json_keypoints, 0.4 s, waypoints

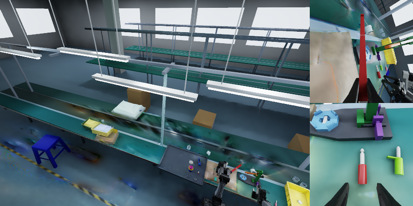R 239 -225 39, 70 -10 -71, -13 -99 0, 49. L 395 23 93, 36 -85 -39, -32 -51 80, 12. Camera -861 589 1754, 80 25 -54, 30 -95 0
{"right": {"points": [155.3, -213.3, 123.7, 244.0, -190.7, 38.8, 234.7, -259.1, 39.0]}, "left": {"points": [351.9, 124.9, 139.6, 390.2, 15.3, 105.3, 400.5, 31.5, 79.8]}}

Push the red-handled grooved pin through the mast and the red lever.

{"right": {"points": [178.5, -216.5, 101.0, 265.8, -192.3, 14.8, 256.6, -261.9, 14.5]}, "left": {"points": [351.9, 124.8, 139.6, 392.2, 18.3, 100.6, 398.7, 28.5, 84.6]}}
